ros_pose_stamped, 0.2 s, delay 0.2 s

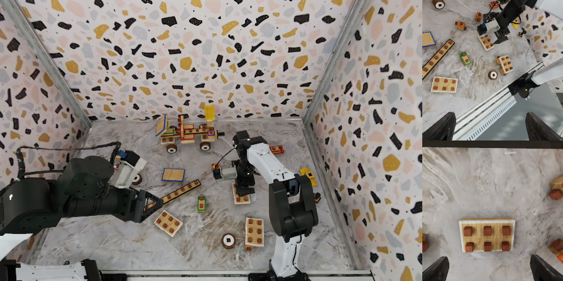R 333 -194 86, 0 14 -99, 100 8 1, 93. L 136 64 368, 35 -61 -71, -45 -77 44, 77. Camera -118 -107 907, 63 2 -77, 0 -100 -3
right_pose: {position: {x: 0.3326, y: -0.1935, z: 0.0856}, orientation: {x: -0.677, y: -0.732, z: -0.052, w: 0.048}}
right_gripper: {position: 0.0929}
left_pose: {position: {x: 0.1364, y: 0.0644, z: 0.3676}, orientation: {x: 0.910, y: -0.171, z: 0.244, w: 0.289}}
left_gripper: {position: 0.0769}

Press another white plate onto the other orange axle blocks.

right_pose: {position: {x: 0.3302, y: -0.1896, z: 0.0451}, orientation: {x: -0.678, y: -0.732, z: -0.048, w: 0.050}}
right_gripper: {position: 0.0936}
left_pose: {position: {x: 0.1365, y: 0.0643, z: 0.3676}, orientation: {x: 0.910, y: -0.171, z: 0.244, w: 0.289}}
left_gripper: {position: 0.0779}
